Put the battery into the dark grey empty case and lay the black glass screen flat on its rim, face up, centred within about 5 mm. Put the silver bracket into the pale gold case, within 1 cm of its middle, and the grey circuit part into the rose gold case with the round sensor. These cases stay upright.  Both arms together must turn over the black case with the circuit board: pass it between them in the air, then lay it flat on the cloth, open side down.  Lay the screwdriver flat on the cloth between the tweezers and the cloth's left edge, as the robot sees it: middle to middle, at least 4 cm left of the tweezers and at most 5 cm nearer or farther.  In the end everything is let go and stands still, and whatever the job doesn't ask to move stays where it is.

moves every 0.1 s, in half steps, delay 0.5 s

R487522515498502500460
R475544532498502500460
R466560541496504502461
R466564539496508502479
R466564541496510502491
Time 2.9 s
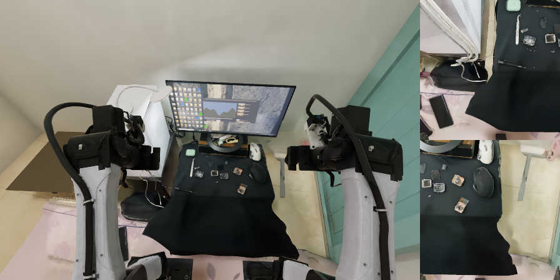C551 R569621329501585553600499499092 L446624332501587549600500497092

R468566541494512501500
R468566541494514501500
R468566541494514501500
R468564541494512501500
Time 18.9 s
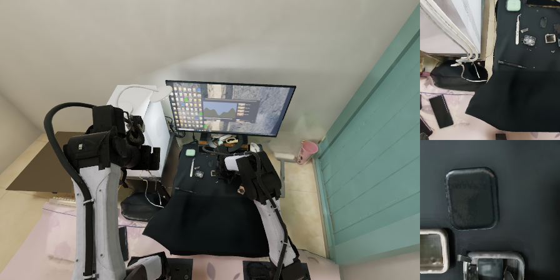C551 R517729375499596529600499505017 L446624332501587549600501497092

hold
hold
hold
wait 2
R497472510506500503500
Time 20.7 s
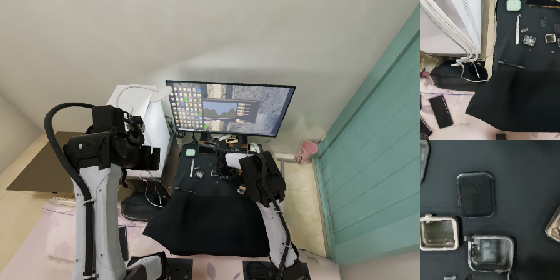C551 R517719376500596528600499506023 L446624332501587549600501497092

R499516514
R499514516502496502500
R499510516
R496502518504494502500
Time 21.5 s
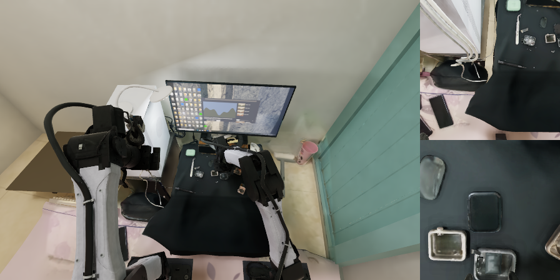C551 R516719379499596529599498510023 L446624332501587549600501497092

R497496512
R497496510
R497498508
hold
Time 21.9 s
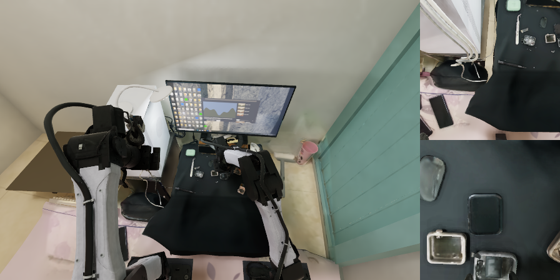C551 R515719380499595530599498511023 L446624332501587549600501497092

hold
hold
hold
hold
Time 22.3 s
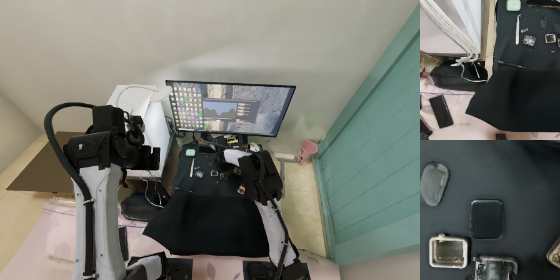C551 R515719381498595531599498513023 L446624332501587549600501497092

R498498520502502502526
R495498538504502502526
R496508540504502502512
R499518532
R500530520
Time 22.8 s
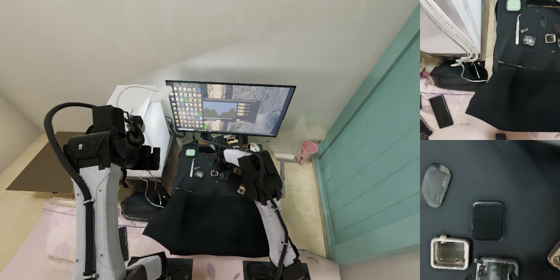C551 R515719381498595531599498513023 L446624332501587549600501497092

R501534512
R502532504
R502528502
R502524502
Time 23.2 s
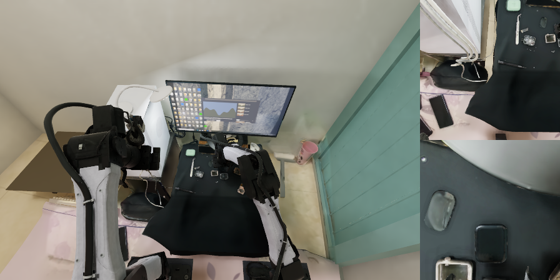C551 R513719388497594534599499512048 L446624332501587549600501497092

R502520502500500500500
R502514502
R504512500498500500500
R504512500
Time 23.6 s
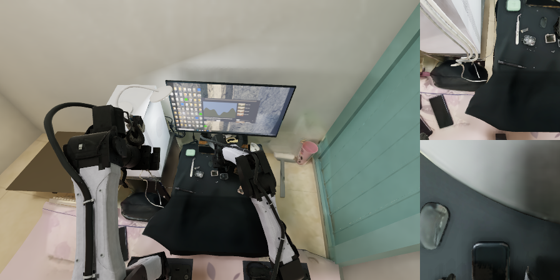C551 R513725390497594533599499512048 L446624332501587549600501497092

R504514498
R502514496
R503514494498500498500
R505516490
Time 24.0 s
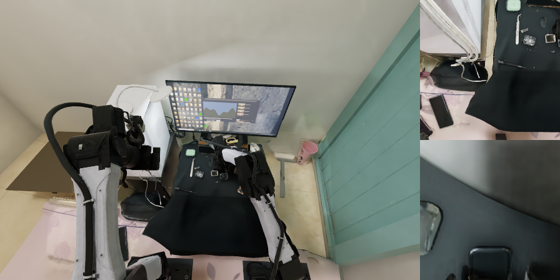C551 R514728389497595532599499513048 L446624332501587549600501497092

R505514490
R503510492
R503508494
R503508492
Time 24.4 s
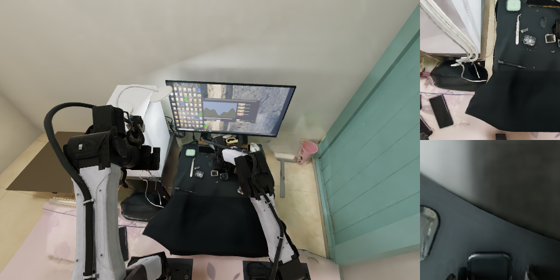C551 R514729390497595532599499513048 L446624332501587549600501497092

R503508494
R503508494
R503508492
R503506494
R503506492
R503506492
R503506492496500500481
R503506492496500500481
R503506492496500498491
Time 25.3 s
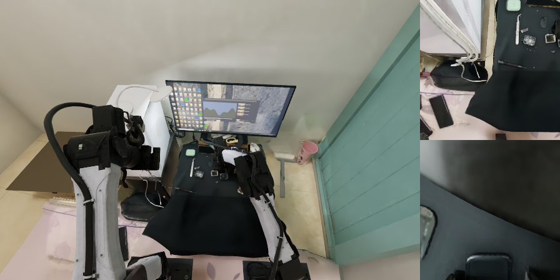C551 R514730390497595532599499513048 L446624332501587549600501497092

R503506494
R503506494
R503504494
R497476508504500500506
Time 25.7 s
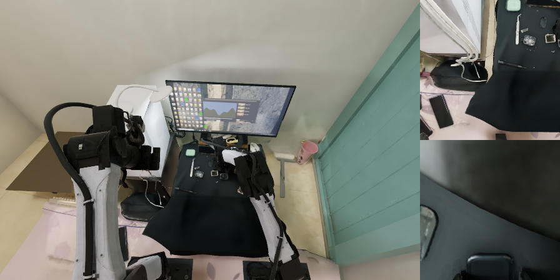C551 R514730390496595532599500513034 L446624332501587549600501497092

R494446520510500503500
R491426527514500503500
R489406533518500506500
R489390533518500506500
R489374533518500506500
R491376531518484506500
R491388533520470506500
R496402526518456506500
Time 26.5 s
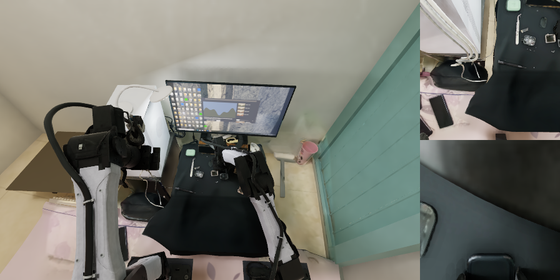C551 R514730389497595531599499513034 L446624332501587549600501497092

R501416514514450505500
R502424502511446507500
R500428498511444507500
R498430496511444507500
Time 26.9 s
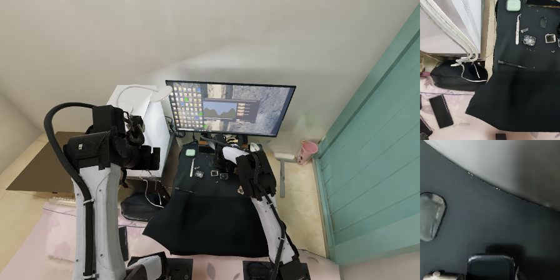C551 R514722389496595531598498518034 L446624332501587549600501497092

R498430498513442507500
R501434494511442507500
R503438494511442509500
R503442492511442509500
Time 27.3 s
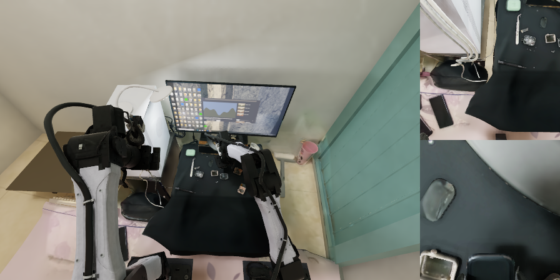C551 R516720388490595528593498538034 L446624332501587549600501497092

R503444492513442509500
R501444492513442509500
R501444494515442511500
R500444496515442511500
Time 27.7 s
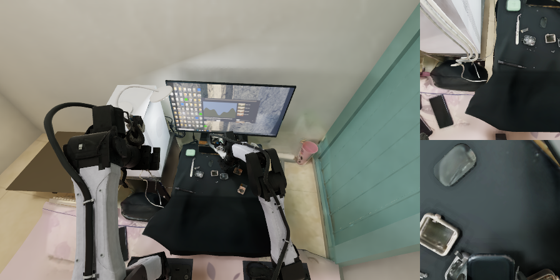C551 R519720383482596521577501563034 L446624332501587549600501497092

R502446496515442511500
R502450498515442511500
R500456500517442512500
R495456512517458512500
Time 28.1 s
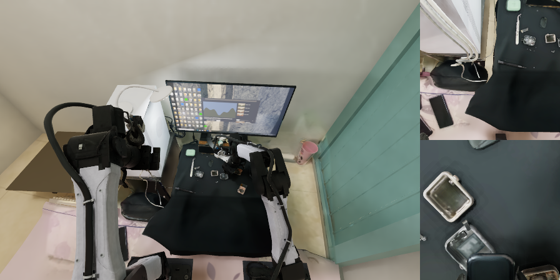C551 R522721379477596513560504580034 L446624332501587549600501497092

R493462513515460511500
R493466511513464509500
R494470518515464509500
R496478520513466509500
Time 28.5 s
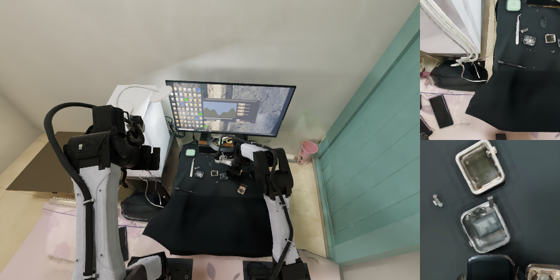C551 R524721374472596504533506594034 L446624332501587549600501497092

R496484518511468509500
R495492516509468509500
R495490516509472509500
R492484521509482509500
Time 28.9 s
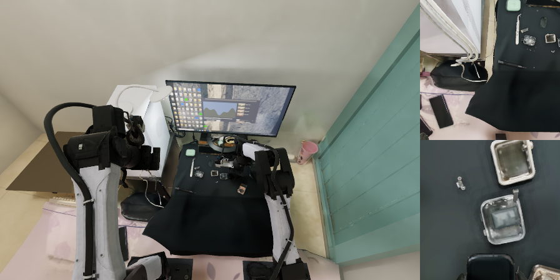C551 R525721372470595500517506598034 L446624332501587549600501497092

R492478523511490509500
R490476525509496511500
R490476523509498509500
R490476523509500509500
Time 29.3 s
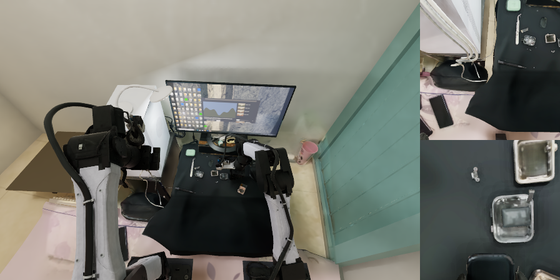C551 R526722371470595495501506600034 L446624332501587549600501497092

R490476523507500509500
R492478519507500509500
R494482518505500507500
R497490506
